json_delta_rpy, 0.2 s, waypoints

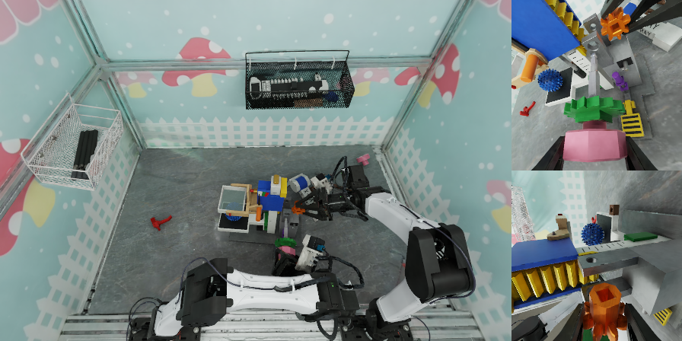R 311 -104 177, 7 92 -38, -4 -38 -92, 39. L 157 -44 173, 84 19 -50, -11 -85 -52, 57. Camera -121 48 892, 63 -1 -77, -1 -100 0

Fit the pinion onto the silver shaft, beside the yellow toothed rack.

{"right": {"position": {"x": 0.0, "y": 8.2, "z": -0.7}, "rotation": {"roll": -0.2, "pitch": 0.0, "yaw": -0.1}, "grip": 0.00}, "left": {"position": {"x": 0.0, "y": 0.2, "z": -0.3}, "rotation": {"roll": 0.1, "pitch": 0.1, "yaw": -0.1}, "grip": 0.18}}
